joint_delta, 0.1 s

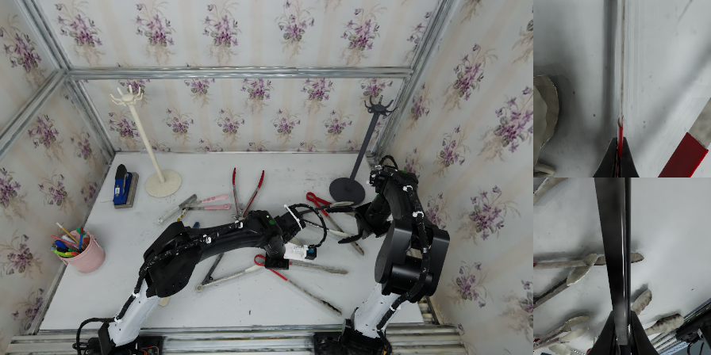R joints -17 101 80 -75 -4 48, 288 -378 117, -5 10 -99, -90 -43 0, 11. L joints -59 131 105 -51 6 37, 237 -129 31, 2 -24 -97, -99 11 -5, 3. Camera -136 -58 891, 65 -2 -76, -2 -100 2

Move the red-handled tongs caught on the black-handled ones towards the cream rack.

R500500500500500500489 L499500521469494497497
